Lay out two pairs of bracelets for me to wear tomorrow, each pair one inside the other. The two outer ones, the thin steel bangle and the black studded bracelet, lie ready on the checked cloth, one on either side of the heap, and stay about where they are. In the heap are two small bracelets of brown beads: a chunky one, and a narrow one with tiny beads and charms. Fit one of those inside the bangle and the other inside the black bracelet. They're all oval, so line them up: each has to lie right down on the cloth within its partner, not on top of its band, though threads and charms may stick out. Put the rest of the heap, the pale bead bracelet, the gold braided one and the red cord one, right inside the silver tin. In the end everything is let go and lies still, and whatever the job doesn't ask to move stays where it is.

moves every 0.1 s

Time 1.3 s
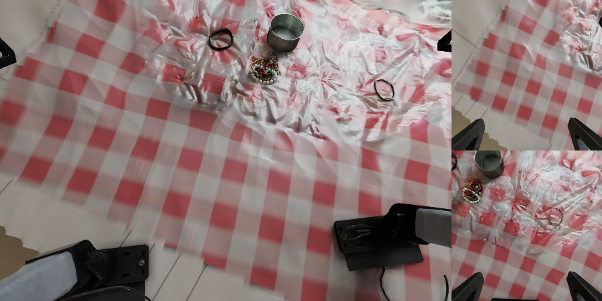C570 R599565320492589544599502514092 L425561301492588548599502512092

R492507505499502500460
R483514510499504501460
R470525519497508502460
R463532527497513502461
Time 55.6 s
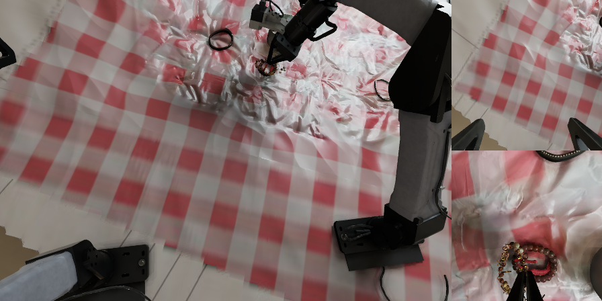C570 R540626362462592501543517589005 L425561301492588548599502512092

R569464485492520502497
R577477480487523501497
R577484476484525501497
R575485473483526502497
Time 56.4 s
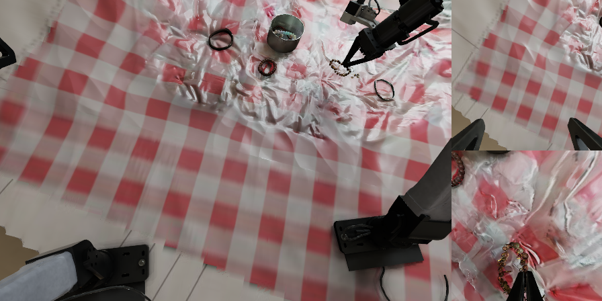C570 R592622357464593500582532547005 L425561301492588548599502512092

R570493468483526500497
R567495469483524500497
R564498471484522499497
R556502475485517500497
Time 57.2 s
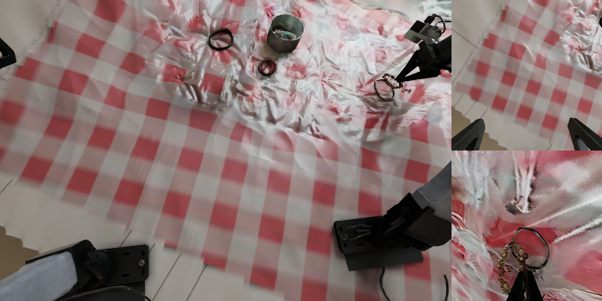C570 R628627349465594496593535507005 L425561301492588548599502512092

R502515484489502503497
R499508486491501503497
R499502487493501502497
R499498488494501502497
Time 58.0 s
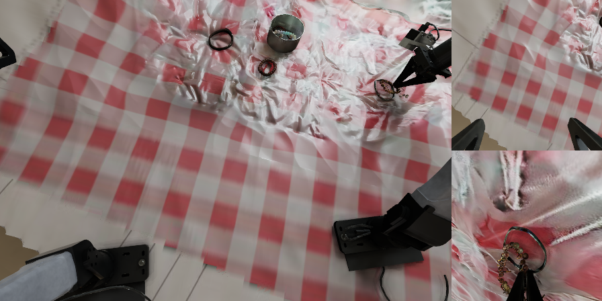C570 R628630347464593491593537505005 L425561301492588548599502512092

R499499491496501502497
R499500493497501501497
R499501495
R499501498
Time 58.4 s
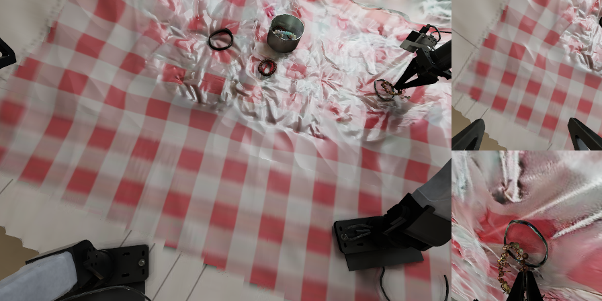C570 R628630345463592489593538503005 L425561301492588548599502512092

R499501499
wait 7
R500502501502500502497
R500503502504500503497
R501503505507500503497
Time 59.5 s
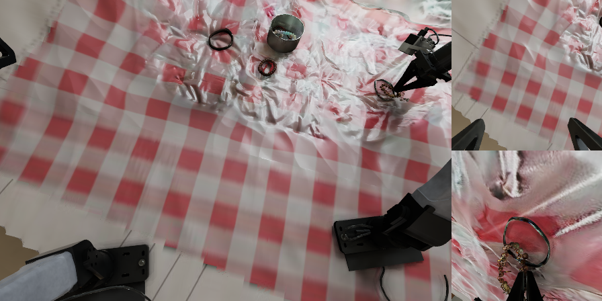C570 R628631343461591487592539501005 L425561301492588548599502512092

R501501509511500504497
R502499515515499503497
R503495518517499503497
R504497521516499501497
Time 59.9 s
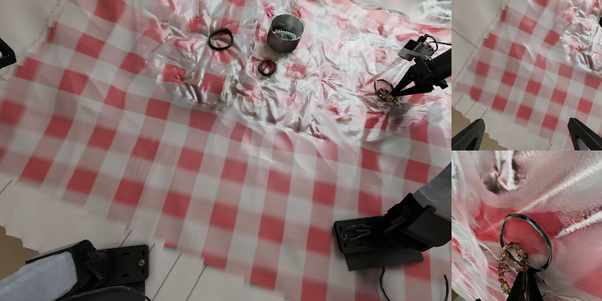C570 R627633342456589490590544501005 L425561301492588548599502512092

R505499523514498499497
R505502523513498498497
R505506521511498498497
R505505521510498498497
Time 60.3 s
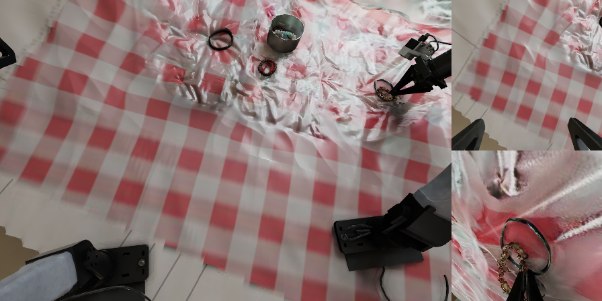C570 R627633343455589492589545502005 L425561301492588548599502512092

R504505521509498498497
R504504522509499498497
R504504524509499498497
R505504524509499498497
R504504523508499498497
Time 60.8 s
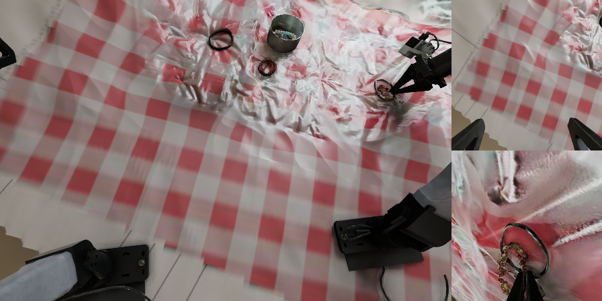C570 R628633345455589494589546502005 L425561301492588548599502512092

R504504521508499498497
R503503519507499498497
R503503517507499498497
R503503517507499498497
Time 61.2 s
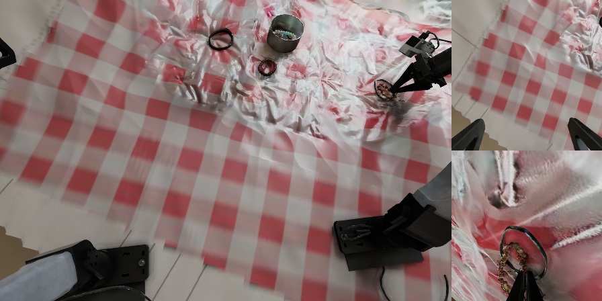C570 R628634345455589494589546503005 L425561301492588548599502512092

R503504517507499498497
R503503516507499497497
R502503513506499498497
R502503511505499498497
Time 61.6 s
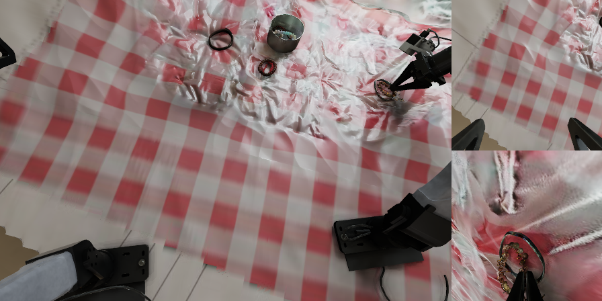C570 R628634347455589497589545504005 L425561301492588548599502512092

R502503510504498498497
R502503508503498498497
R502503506503499498497
R502502504
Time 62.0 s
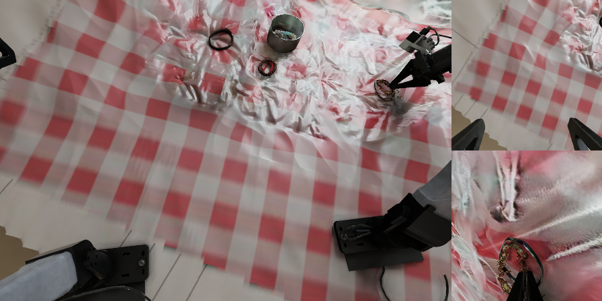C570 R628634349455589499589545505005 L425561301492588548599502512092

R502502502
R501502501
R501502500
R501502500500499499514
R501502499500499499506
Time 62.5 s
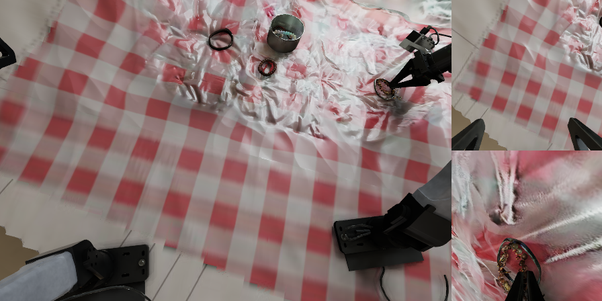C570 R629635350457590500590543506010 L425561301492588548599502512092

hold
R498497495
R497496494
R497496494
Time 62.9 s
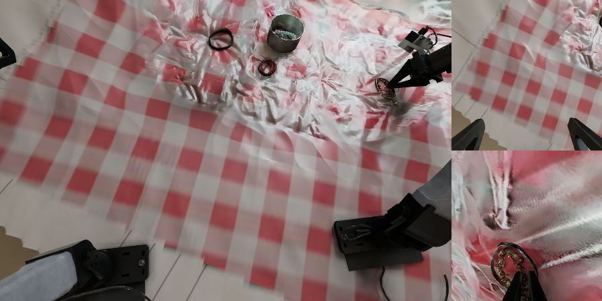C570 R629636351458591501590542507010 L425561301492588548599502512092

R497496495
R498495496
R498495496
R498495496
R498495497
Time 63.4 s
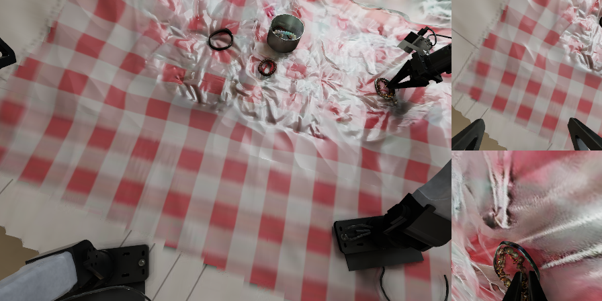C570 R629636350457590500590543507010 L425561301492588548599502512092

R498495497
R499496498
R500496500
R500497501
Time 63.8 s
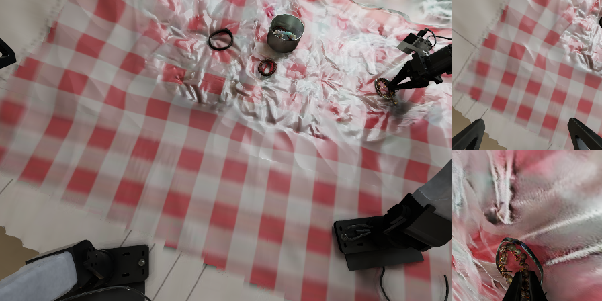C570 R628636349456590498590544506010 L425561301492588548599502512092

R501497501
R501497502
R500497502
R500497502
R500497502
R500497502
R500497502
R500497502
R500497501
R500498501
R501498501
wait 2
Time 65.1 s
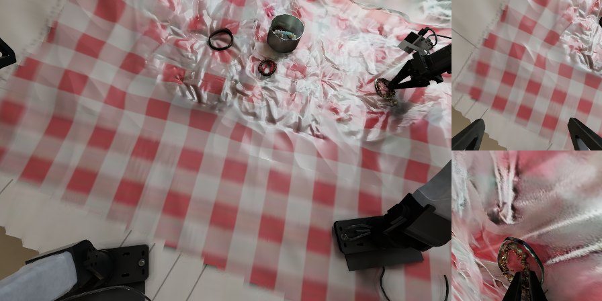C570 R628635349456590499590544506010 L425561301492588548599502512092

hold
hold
R500490501502500499510
R500481501503500498510
R496471501505500498506
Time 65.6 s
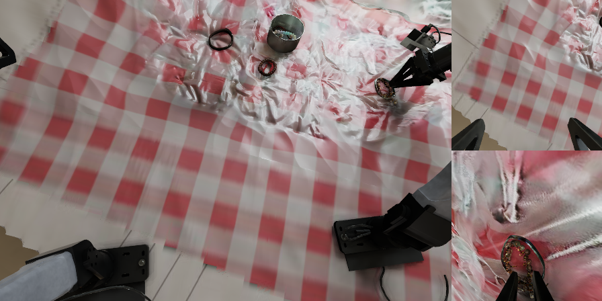C570 R629632350458591502590542508019 L425561301492588548599502512092

R492466501505500498500
R478471501506498500500
R463480501506495501500
R447490504508491503500
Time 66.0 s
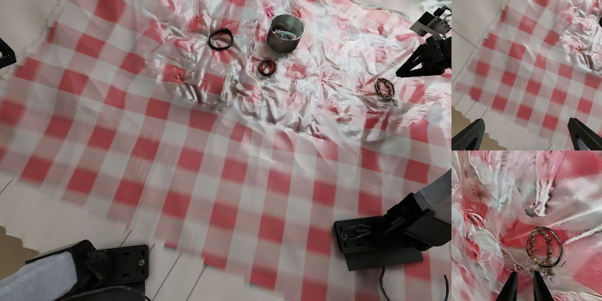C570 R622621349458591506590541515019 L425561301492588548599502512092

R441495512512488502500
R438497520518486502500
R437496524523485501500
R436498527526483501500
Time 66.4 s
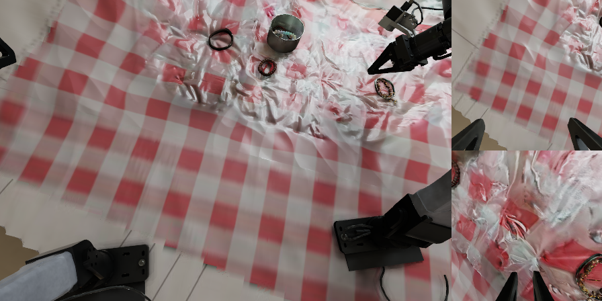C570 R600619349454589509585540535019 L425561301492588548599502512092

R435499529529482500500
R435503532531482500500
R434506532532481499500
R437507534532482499500
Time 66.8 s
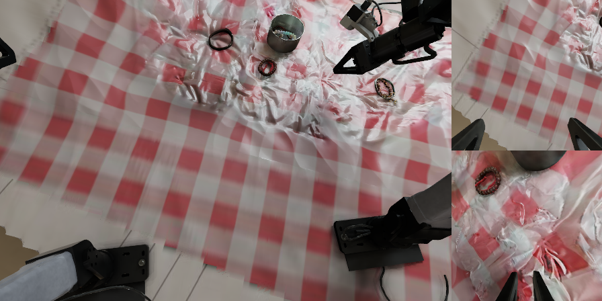C570 R578621351451586517574531559019 L425561301492588548599502512092

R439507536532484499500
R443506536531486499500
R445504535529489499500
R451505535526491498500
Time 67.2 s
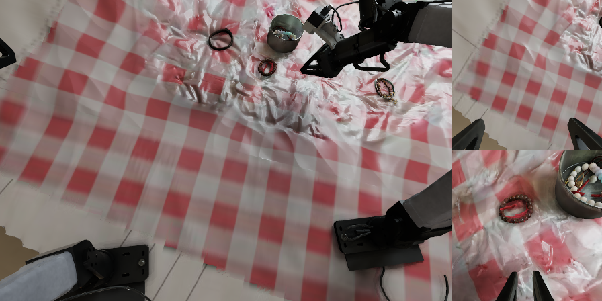C570 R558624355447581525562516577019 L425561301492588548599502512092

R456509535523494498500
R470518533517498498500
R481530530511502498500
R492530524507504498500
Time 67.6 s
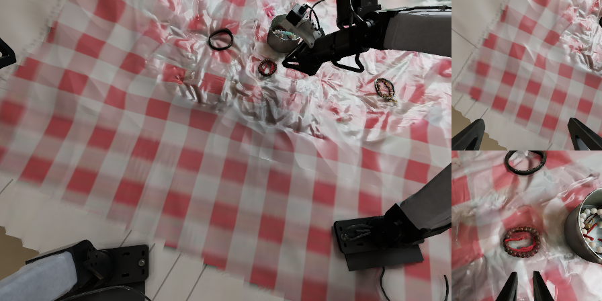C570 R548625360445577533556505582019 L425561301492588548599502512092

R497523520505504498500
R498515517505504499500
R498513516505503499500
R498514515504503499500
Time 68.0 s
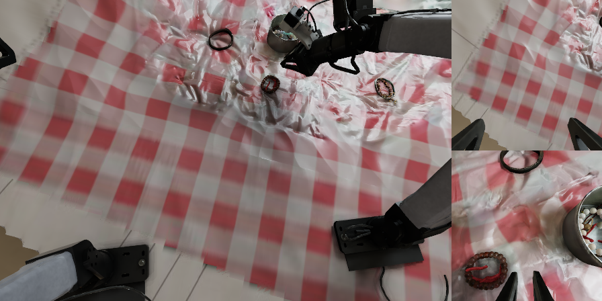C570 R548627361446577534557504582019 L425561301492588548599502512092

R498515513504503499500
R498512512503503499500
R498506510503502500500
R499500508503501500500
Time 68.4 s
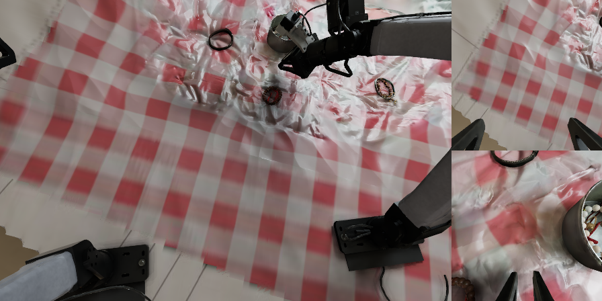C570 R548631363448577536559502581019 L425561301492588548599502512092

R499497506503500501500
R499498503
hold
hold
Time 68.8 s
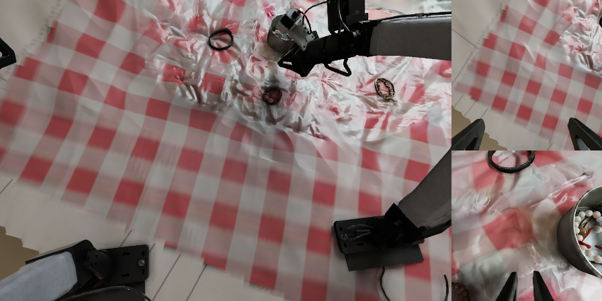C570 R547630365448576538559500580019 L425561301492588548599502512092

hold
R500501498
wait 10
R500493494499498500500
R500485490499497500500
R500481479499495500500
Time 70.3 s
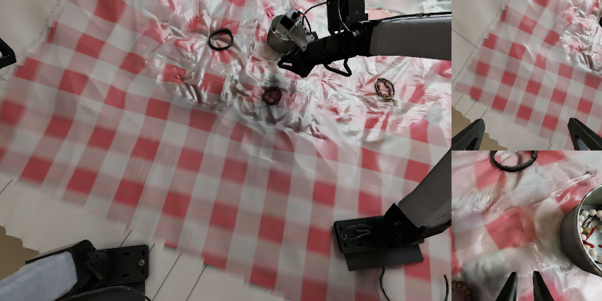C570 R547631363447577536558502581019 L425561301492588548599502512092

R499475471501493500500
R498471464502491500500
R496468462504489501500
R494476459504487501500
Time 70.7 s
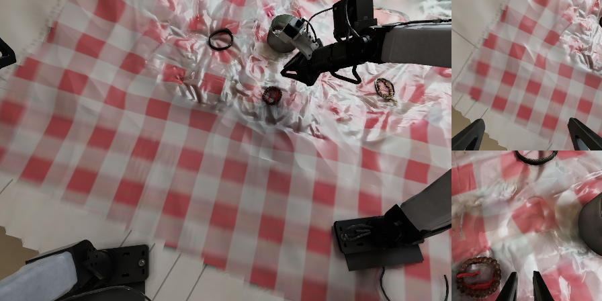C570 R548627353445577532553503585019 L425561301492588548599502512092

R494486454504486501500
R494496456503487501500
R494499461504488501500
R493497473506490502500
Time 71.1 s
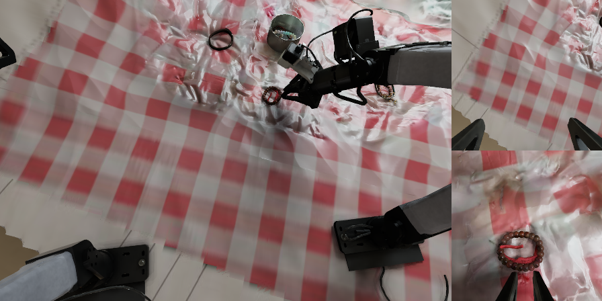C570 R547632337442579522543507590019 L425561301492588548599502512092

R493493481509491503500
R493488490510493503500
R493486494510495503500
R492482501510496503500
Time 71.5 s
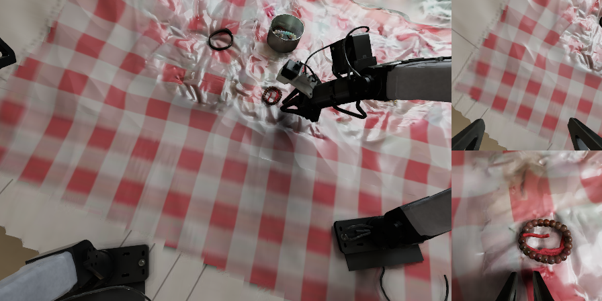C570 R547635331441579519539507592019 L425561301492588548599502512092

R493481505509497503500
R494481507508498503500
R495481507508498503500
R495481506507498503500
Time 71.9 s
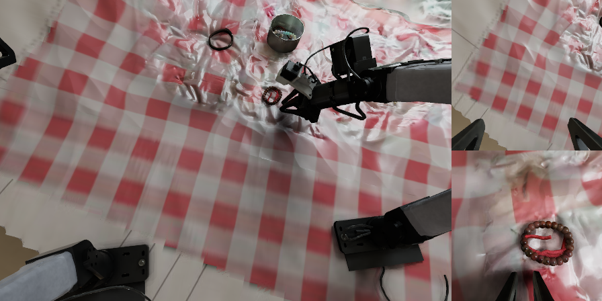C570 R547634331440578520538505592019 L425561301492588548599502512092

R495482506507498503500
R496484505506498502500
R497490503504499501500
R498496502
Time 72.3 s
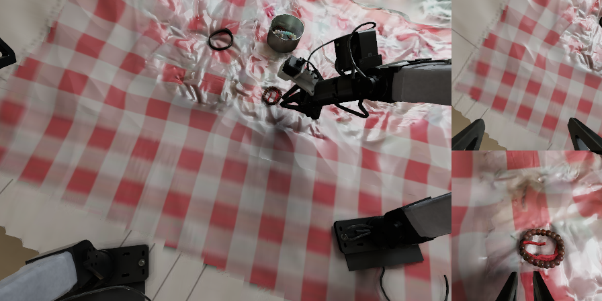C570 R546630332439575523537501593019 L425561301492588548599502512092

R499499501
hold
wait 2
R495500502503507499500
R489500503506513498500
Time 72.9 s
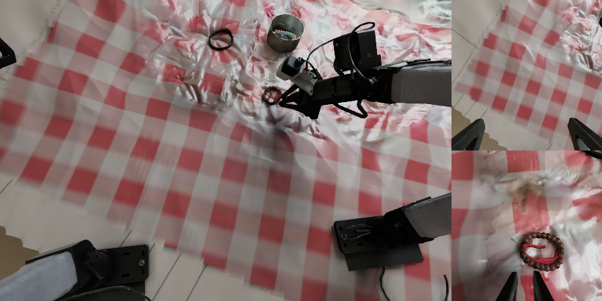C570 R544630332439575525537499593019 L425561301492588548599502512092

R486501503508519497500
R489500508508524497500
R497500515507521498500
R503501518505517499500
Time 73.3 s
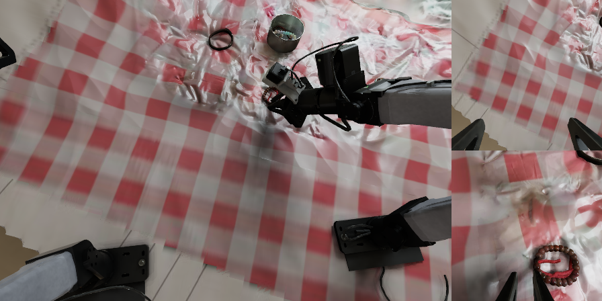C570 R538630330444574536547493588019 L425561301492588548599502512092

R506502517503513499500
R506506513501510498500
R504509509499507498500
R503511508499506498500
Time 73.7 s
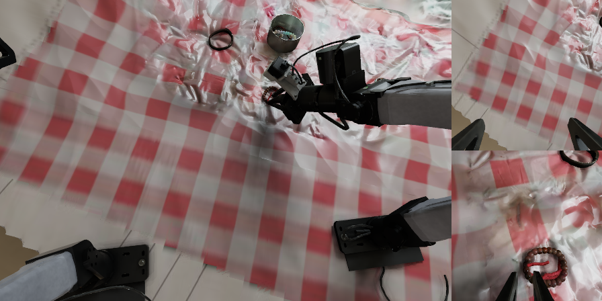C570 R538629332446573541552491585019 L425561301492588548599502512092

R500514509498505497500
R499517510498505497500
R498516512498505497500
R497513514499505498500
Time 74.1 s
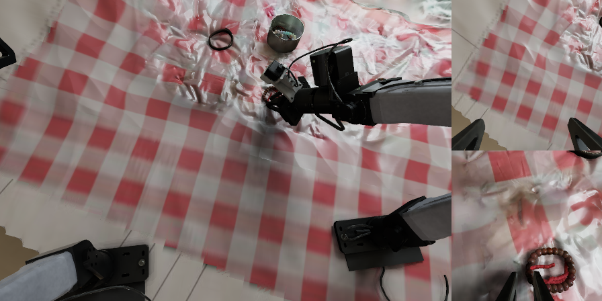C570 R538633333447575539552492585019 L425561301492588548599502512092

R498508514500505498500
R499506512501505498500
R501505510500504498500
R502506509500504498500
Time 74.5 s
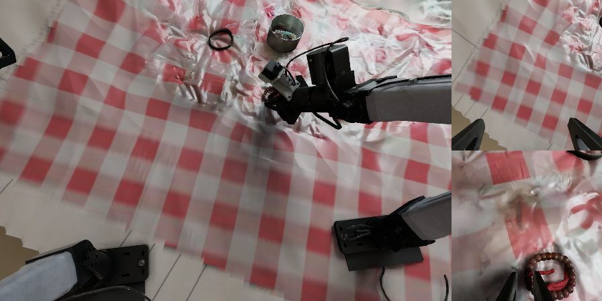C570 R537633334447575540552492585019 L425561301492588548599502512092

R502506509500504498500
R503507508500504498500
R503506507500504499500
R502503505500503499500
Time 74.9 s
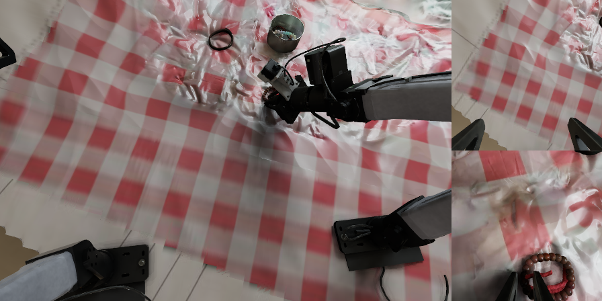C570 R537635335449576541554492584019 L425561301492588548599502512092

R501500504
R500499503
hold
hold
